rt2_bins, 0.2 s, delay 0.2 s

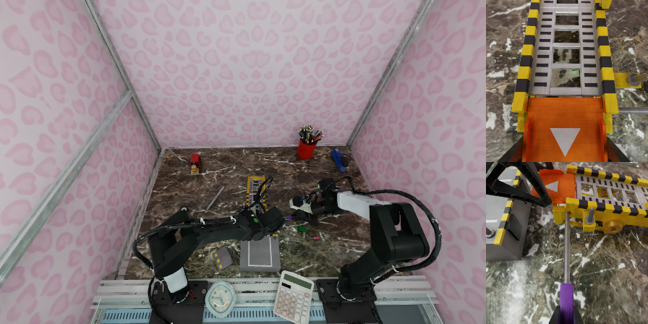R 260 -151 64, 2 76 -65, 100 -6 -3, 11. L 238 17 73, 55 -3 -84, -6 -100 0, 65. Camera -122 59 876, 65 1 -76, -1 -100 -2

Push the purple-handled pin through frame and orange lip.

0 129 130 129 128 128 128 255 128 128 128 128 128 128 110
